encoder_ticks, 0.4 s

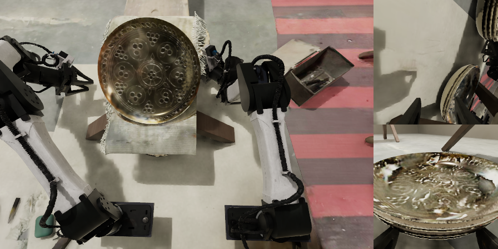R joints 7 170 95 63 -36 -8, 591 -29 47, 71 68 -17, 69 -72 1, 94. L joints 36 157 128 -78 41 24, 429 378 110, 22 -66 -72, 22 -68 69, 42. Camera 58 1 699, 36 2 -93, 2 -100 -1
2125,3978,3129,2759,1635,1958,94,2461,3835,3508,1166,2517,2325,42

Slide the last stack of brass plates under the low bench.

2172,3981,3170,2759,1659,1971,94,2461,3835,3508,1166,2517,2325,42
